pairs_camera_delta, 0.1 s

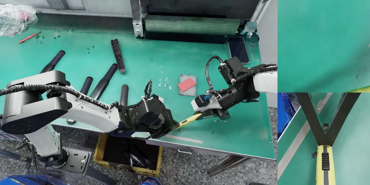R 208 83 685, -65 54 53, -28 -82 49, 14. L 136 117 705, 80 14 58, 55 -55 -63, 0. Camera 717, -9 -50 -86

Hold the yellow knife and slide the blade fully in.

R: position x=+28 y=+15 z=+35 rotation rx=+0.0 ry=+3.9 rz=-0.1 grip=-14 | L: position x=+17 y=-9 z=-3 rotation rx=+1.9 ry=+4.2 rz=-2.8
